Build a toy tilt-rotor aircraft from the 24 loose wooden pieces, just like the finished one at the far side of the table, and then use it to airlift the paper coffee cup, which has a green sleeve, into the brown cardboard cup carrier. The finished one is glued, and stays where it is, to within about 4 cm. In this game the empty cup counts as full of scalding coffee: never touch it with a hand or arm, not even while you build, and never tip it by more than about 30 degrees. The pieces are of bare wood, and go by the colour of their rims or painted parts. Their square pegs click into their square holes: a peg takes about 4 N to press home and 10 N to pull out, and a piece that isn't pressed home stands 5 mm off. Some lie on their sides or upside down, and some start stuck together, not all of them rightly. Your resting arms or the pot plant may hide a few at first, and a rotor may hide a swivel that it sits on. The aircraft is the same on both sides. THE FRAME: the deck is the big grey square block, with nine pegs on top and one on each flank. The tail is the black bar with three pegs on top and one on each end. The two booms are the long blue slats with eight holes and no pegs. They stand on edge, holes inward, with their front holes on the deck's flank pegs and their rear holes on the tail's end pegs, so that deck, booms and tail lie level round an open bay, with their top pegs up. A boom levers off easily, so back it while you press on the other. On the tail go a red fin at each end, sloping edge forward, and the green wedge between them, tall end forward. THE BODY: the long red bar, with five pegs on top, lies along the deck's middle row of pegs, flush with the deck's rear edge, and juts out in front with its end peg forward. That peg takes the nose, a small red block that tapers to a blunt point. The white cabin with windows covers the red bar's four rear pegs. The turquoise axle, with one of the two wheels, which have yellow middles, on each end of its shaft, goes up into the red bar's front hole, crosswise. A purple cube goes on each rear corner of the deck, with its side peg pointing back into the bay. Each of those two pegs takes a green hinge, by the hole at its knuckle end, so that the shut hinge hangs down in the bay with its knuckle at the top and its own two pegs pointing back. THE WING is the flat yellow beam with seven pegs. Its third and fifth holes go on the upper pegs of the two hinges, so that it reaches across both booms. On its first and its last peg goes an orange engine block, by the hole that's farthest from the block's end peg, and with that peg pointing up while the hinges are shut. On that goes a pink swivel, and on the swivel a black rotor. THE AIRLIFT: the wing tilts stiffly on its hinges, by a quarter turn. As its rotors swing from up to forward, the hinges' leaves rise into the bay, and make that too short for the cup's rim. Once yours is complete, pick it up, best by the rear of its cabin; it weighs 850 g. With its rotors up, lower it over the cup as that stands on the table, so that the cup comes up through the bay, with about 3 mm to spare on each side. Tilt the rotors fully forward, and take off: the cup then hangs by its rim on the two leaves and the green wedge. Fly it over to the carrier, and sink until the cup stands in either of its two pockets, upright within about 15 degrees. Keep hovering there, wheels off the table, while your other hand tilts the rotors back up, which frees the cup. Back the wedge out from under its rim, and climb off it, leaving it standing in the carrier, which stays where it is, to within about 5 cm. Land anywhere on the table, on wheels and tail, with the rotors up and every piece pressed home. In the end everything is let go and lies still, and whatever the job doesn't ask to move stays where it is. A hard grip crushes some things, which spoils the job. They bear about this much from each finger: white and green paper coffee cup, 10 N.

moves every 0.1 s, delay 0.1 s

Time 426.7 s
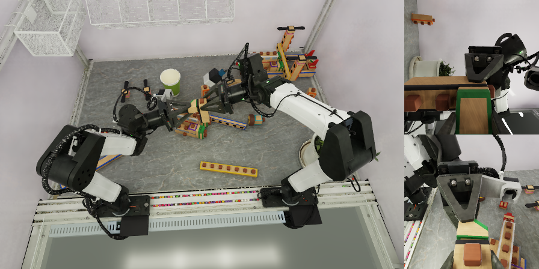C562 R498649356407537495498507600031 L490651355596486525484401506031

R511491511501504491490 L486496515499491496490
R510494509501503493490 L488497513499492497490
R506501502499501495490 L498502502
R504501503500501497490 L503506496498502500490
R503497504 L503506496498503501490
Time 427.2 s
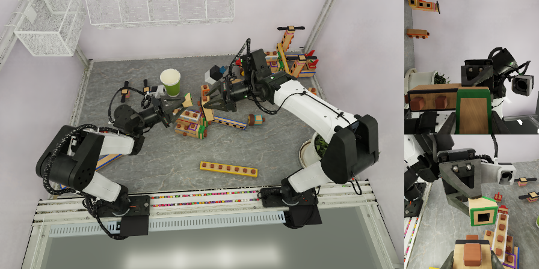C562 R500649358410543498501508600031 L486648359592482534480402503031

R502495505 L503506496498503501490
R501494505 L503506497498502502490
R501495504 L503505497498502502490
R500497502 L502504498
L502504499
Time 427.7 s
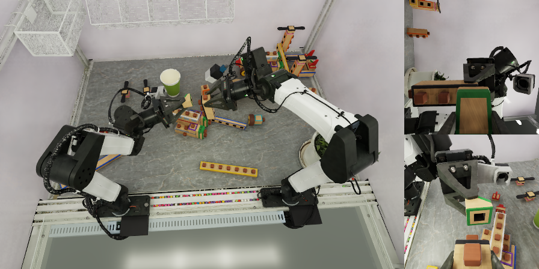C562 R501647359410543499502506600031 L486649359592483534480402505031

L502503499
L501501499
hold
hold
L500498499
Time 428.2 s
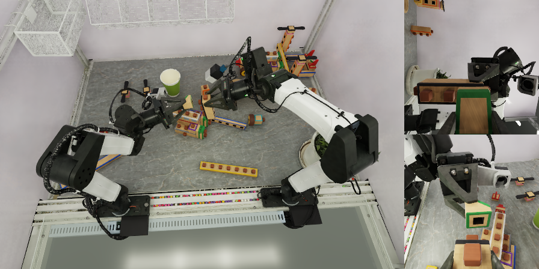C562 R501647359410543499502506600031 L486651359593485534481402507031

L500497499
L500497499
L500497499
L500497500
L500498500
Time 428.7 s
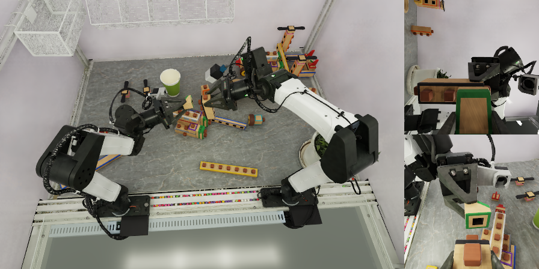C562 R501647359410543499502506600031 L486650359593484533481402506031

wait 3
R510499508500505498490 L491500501501498504490
R521499516499510496490 L482502501502497509490
R531498522499514494490 L474503498502496513490
R535497522499516492490 L470510497500495515490
R535497517499515492490 L472518492497497516490
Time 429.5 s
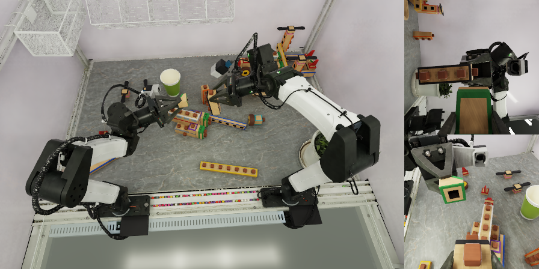C562 R509648368413548512517506598031 L479645357592490537491401496031

R534496512498514492490 L473525488494498516490
R524496505499510494490 L475528484492498515490
R513494498500505497490 L477529481490499514490
R505494494 L483533480488499513490
R503493494 L488536480485499513490
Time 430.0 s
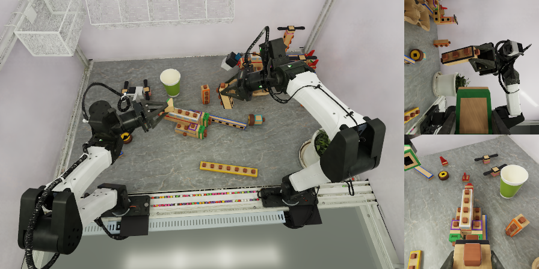C562 R516649371418554519527507596031 L470648350591505542507400497031

R502493495 L495541482481499515490
R502493495 L500543483479498516490
R502493496 L504545487478497519490
R501496497 L507545488478497521490
L506546490479497523490
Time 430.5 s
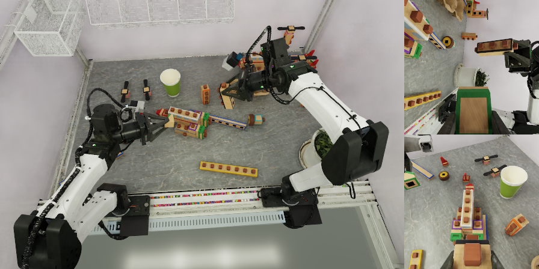C562 R517646370418553520527506596031 L472660344588528539523404516031

L504546492480497525490
L503547492483497526490
L502545491485498527490
L500542491488498528490
L498540492490499528490
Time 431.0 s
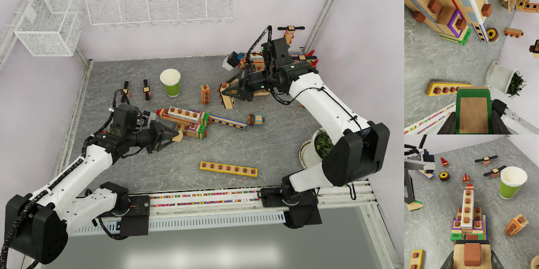C562 R517646370418553520527506596031 L477677338574562527553422534031

L496537492492499529490
L494536491494500529490
L492532490496501530490
L490530490498501530490
L488527491499502530490
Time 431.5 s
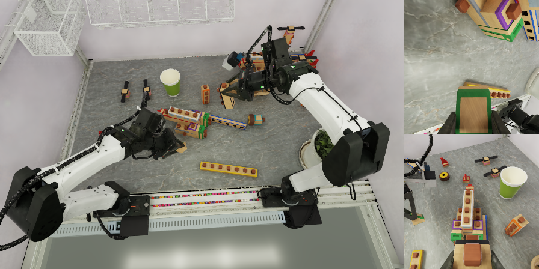C562 R517646370418553520527506596031 L478688334553582520575443533031

L486526491500503530490
L483524492502503530490
L482521492503504530490
L481518492505505530490
L481515494506506530490
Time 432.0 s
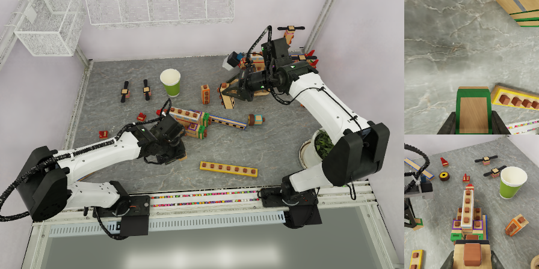C562 R517646370418553520527506596031 L478696329525595519593471522031

L480515495507507529490
L480515496508506528490
L480512498506504523490
L482510501504501517490
L483508503502498512490
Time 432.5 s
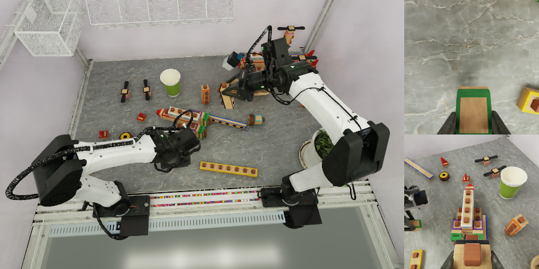C562 R517646370418553520527506596031 L476700327507597525599490511031

L485510502501498510490
L487512500500498509490
L487514500500499508490
L487513499500499508490
L486512498499499508490
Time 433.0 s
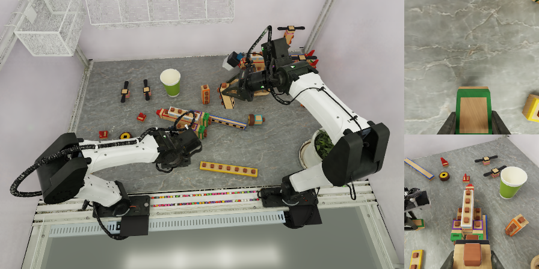C562 R517646370418553520527506596031 L476701328505596526599491511031

L486510498499498508490
L485510497499498508490
L485509497499498508490
L485510497498498508490
L486508497498498508490
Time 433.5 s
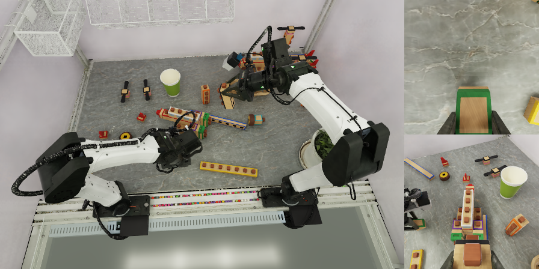C562 R517647370418553520527506596031 L475703328503596526599493511031

L488505497498499506490
L491502497499499504490
L495501498
L498500499
hold
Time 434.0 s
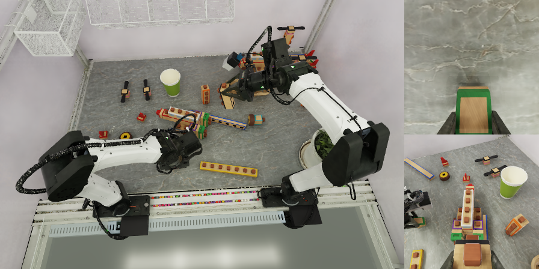C562 R517647370418553520527506596031 L472704328498597525599499512031

hold
hold
hold
L501502500
L501505500500501502490
L501506500
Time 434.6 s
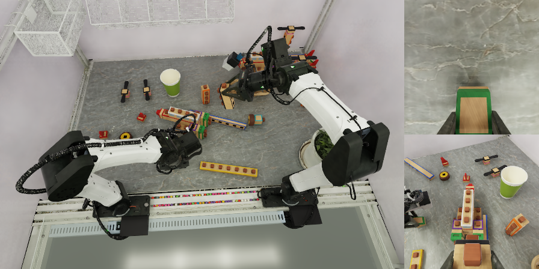C562 R517647370418553520527506596031 L472704327498597525599499513031

L500507500
L501505501
L502505501
L502506501
L502505501
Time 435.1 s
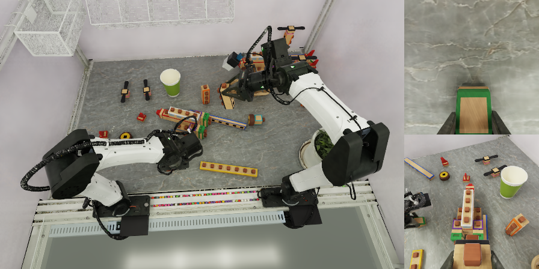C562 R517647370418553520527506596031 L471706327495597524599502512031

L503505501
L503503501
L503503501
L503502501
L503502501
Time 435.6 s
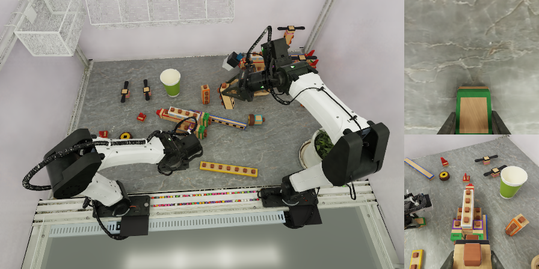C562 R517647370418553520527506596031 L472707327495597524599502512031

L502502501
L502502501
L502501501
L502501501
L502501501
L502501501
L502501501
L501501501500500500515
L500500501500500500515
L500500501500500500513
L498498500
L497497500
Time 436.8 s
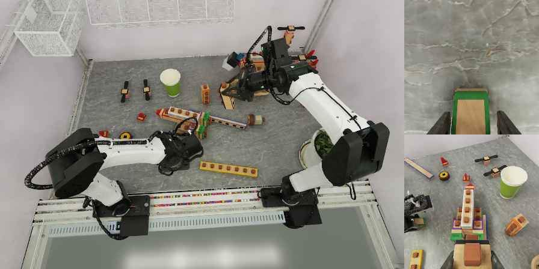C562 R517647370418553520527506596031 L472708327496597525599501512044

L497497499
L497497499
L497497499
L497497499
L498497499
L498497500
L499497500
L500497500
L501497500
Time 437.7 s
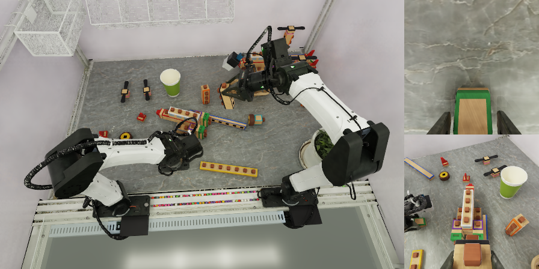C562 R517647370418553520527506596031 L472708327495597525599502512044

L501498501
hold
L502499501
L502499501
L502499501
L502499501
L502499501
L502499501
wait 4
R494505506496506504490 L501490497
R488511512492511508490 L501480495
R483514516489515512490 L491473499497495493500
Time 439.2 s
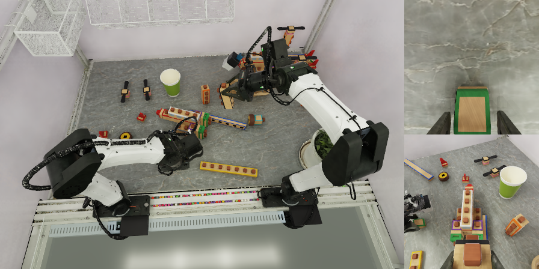C562 R516649371418552521531510595031 L472705327496597525599501511044

R481509519489517514490 L480472503493490488500
R478503519489518516490 L471478504491487484506
R479499518490518518490 L469486503489488482506
R480496516490517520490 L473493497490492481507
R481494515490517521490 L477495495492494479500
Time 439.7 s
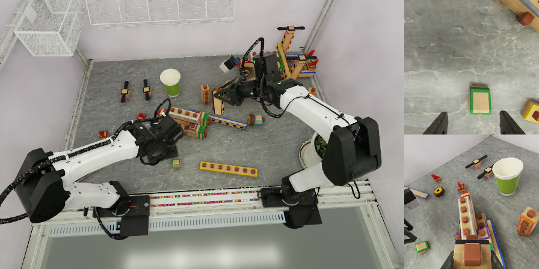C562 R510657375415544529546533583031 L463692332513596525593479530051

R482490512490516522490 L486494497496496477500
R483488510490515522490 L493492500499497476500
R484486507490513523490 L502491507503498475500
R486484505490512524490 L509490514507499474500
R487483502490511525490 L515487521510500474500
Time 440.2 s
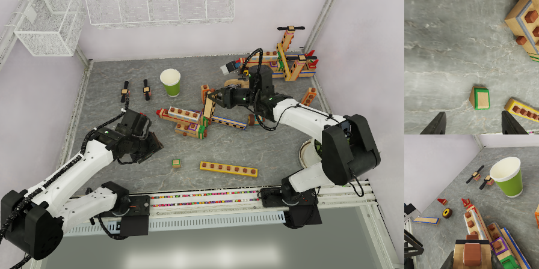C562 R505661375412531537548561563031 L455688335537587532578453540053

R488481499490510526490 L519484526513500473500
R489479497491509526490 L522479531516501473500
R491477495491508527490 L522476534518501472500
R493475493491507527490 L524471536519502472500
R495473492491506528490 L524468536520503472500
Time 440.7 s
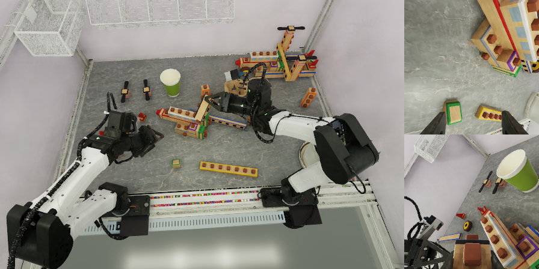C562 R503662371410516541535583544031 L459683346556568547561428533053

R496472489492505528490 L526465534520505472500
R498471488492504528490 L525463532521506471500
R499470485492502528490 L526461527521508472500
R501468484491502529490 L525458523521510472500
R501470489496501522490 L525456516521512474500
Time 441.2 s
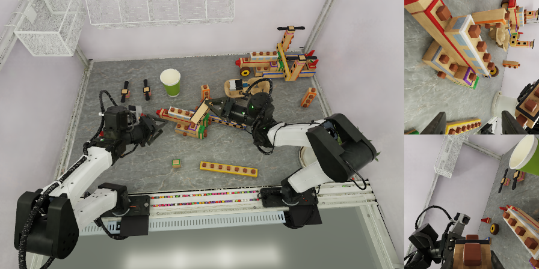C562 R503660365409500542512596526031 L465675356573542555539410517053

R500473495500502516490 L523456510522513475500
R500475501503502510490 L521457501522515477500
R500481501504502507490 L518459495521516478500
R499485500504502505490 L516460488521517480500
R499485500504502504490 L513461482522518481500
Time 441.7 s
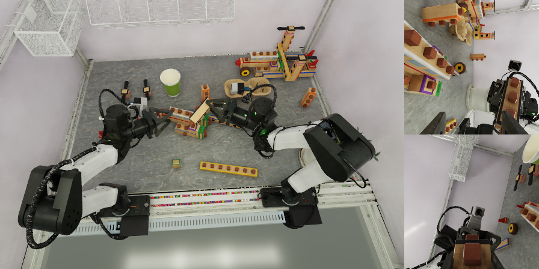C562 R503656364410492543504597525031 L472667359586514549518402497053

R499489500504502503490 L511464476521519484500
R500492501503501502490 L508467473521518487500
R501494501 L506471474519515490500
R500496501 L508478478515512493500
L509484483512509495500
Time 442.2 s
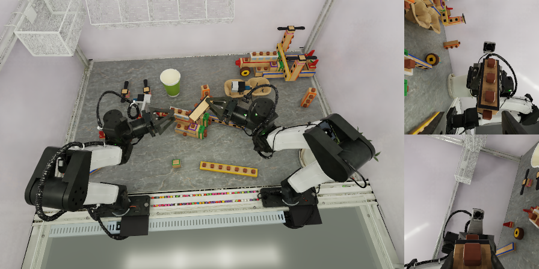C562 R503653364411489543502596527031 L475659354593497537504402480053

L510489486509507496500
L511491487507507497500
L511492488506506498500
L511492489506505498500
L510492492506504498500
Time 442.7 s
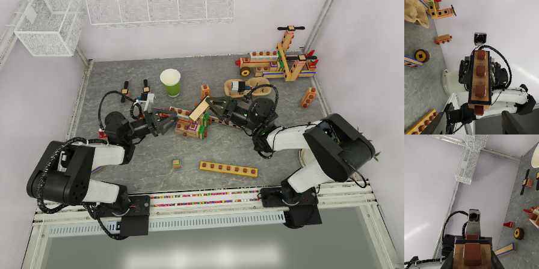C562 R503653364411489543502596527031 L478658352595495532502403478053

L506492494506503498500
L503492497506502498500
L502492497507502498500
L502492497507502498500
L502491497507502498500
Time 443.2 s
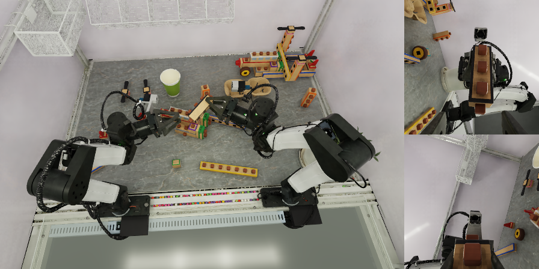C562 R503653364411489543501596528031 L480659351595494531502403478053

L501490496507502498500
L501491496506502498500
L501493497505501498500
L501496497503501499500
L501498498
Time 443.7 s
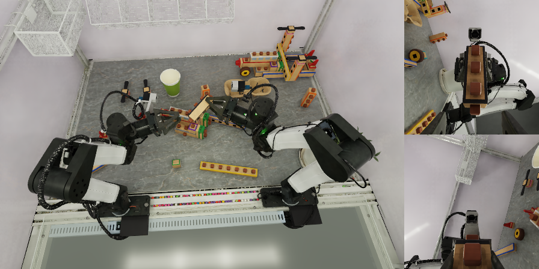C562 R503653364411489543502596527031 L480657351595491530500404472053

hold
hold
hold
L505501499498499498500
L509502500498497496500
L509502501498497496500
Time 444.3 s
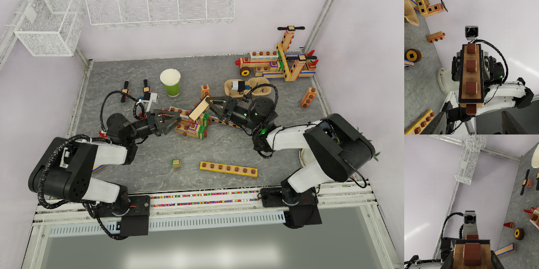C562 R503653364411489543502596527031 L482656350596490528498404472053

L504503505498495497500
L504501506499495498500
L507501507499496499500
L512501508498497500500
L514500511499496500500
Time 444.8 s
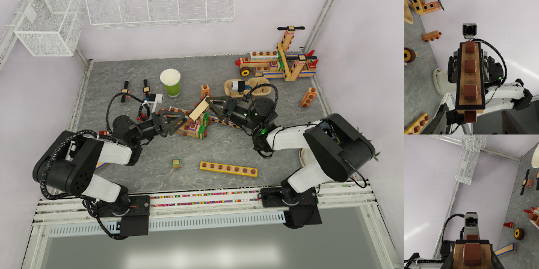C562 R503653364411489543502596527031 L487655350595487528495404472053

L515500513499496500500
L514504513498496501500
L510505512498495502500
L508505511499495502500
L507505511499496502500
